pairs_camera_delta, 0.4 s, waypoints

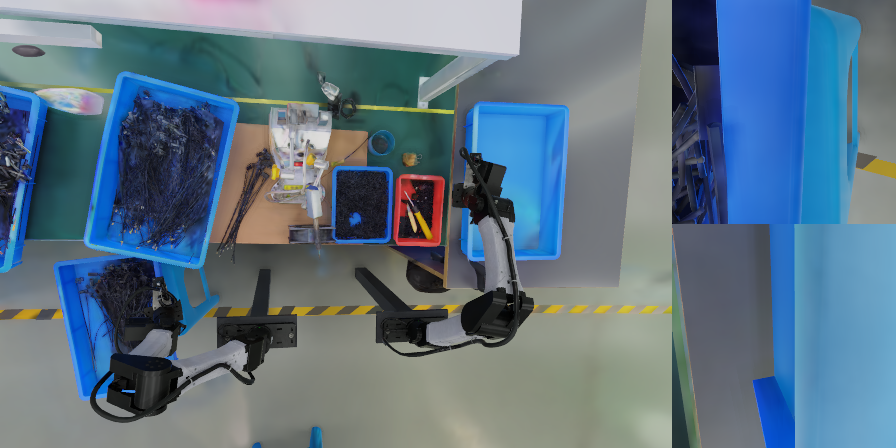R 378 -91 1126, 16 -21 96, 99 4 -15, 31. L -543 245 1220, -41 -24 88, 91 -15 39, 11. Camera 1099, 15 9 -98

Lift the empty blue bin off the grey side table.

R: position x=+6 y=+1 z=+8 rotation rx=+2.3 ry=-2.9 rz=-2.0 grip=+1 | L: rotation rx=+0.0 ry=+0.1 rz=+0.0 grip=-11
